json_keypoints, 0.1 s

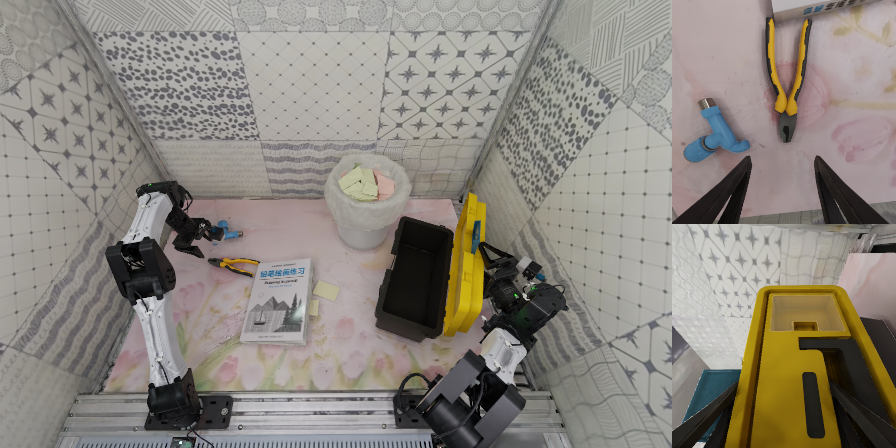R 298 -420 250, 96 27 -4, -2 -7 -100, 86. L 450 365 90, -2 -24 -97, -98 21 -3, 65. Camera -113 -58 887, 63 0 -77, -1 -100 0
{"right": {"points": [182.9, -452.3, 255.1, 299.6, -416.5, 303.4, 297.4, -423.9, 197.5]}, "left": {"points": [451.8, 394.1, 205.9, 408.1, 373.8, 88.1, 491.0, 355.7, 91.0]}}

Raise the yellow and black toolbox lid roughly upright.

{"right": {"points": [182.9, -452.3, 255.1, 299.1, -418.0, 283.0, 297.8, -422.5, 217.9]}, "left": {"points": [451.0, 379.8, 176.9, 402.2, 360.3, 60.9, 484.9, 338.8, 61.2]}}
